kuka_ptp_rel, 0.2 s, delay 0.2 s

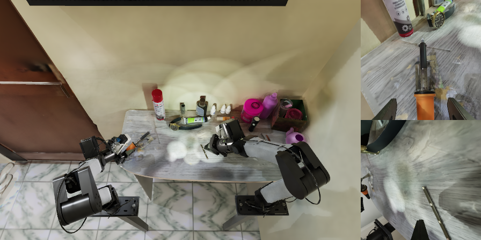R joints 28 84 33 -4 -27 53, 249 -95 41, 24 63 -74, -20 -71 -68, 0. L joints 21 70 14 4 53 57, 257 264 56, 63 -61 -47, -75 -64 -17, 63. Camera -172 17 949, 53 1 -84, -1 -100 -1

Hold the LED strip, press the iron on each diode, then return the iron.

R: PTP_REL {A1 -0.08, A2 1.36, A3 0.22, A4 0.45, A5 -0.13, A6 -0.21}
L: PTP_REL {A1 -0.09, A2 3.11, A3 0.77, A4 -0.27, A5 -0.22, A6 0.01}
L: GRIP(50.2)
